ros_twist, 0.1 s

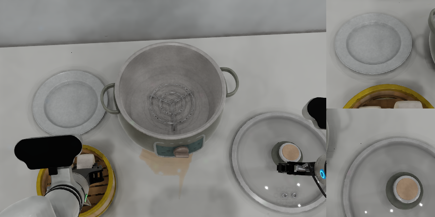R 272 -264 112, 27 -6 -96, -22 -98 0, 62. L 337 175 81, 52 -2 -86, -3 -100 0, 33. Camera 112 37 796, 44 -5 -90, -12 -99 0

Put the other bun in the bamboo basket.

right_twist: {linear: {x: 0.000, y: 0.000, z: 0.000}, angular: {x: 0.00, y: 0.00, z: 0.00}}
right_gripper: {position: 0.062}
left_twist: {linear: {x: 0.002, y: 0.000, z: -0.040}, angular: {x: 0.00, y: 0.00, z: 0.00}}
left_gripper: {position: 0.032}
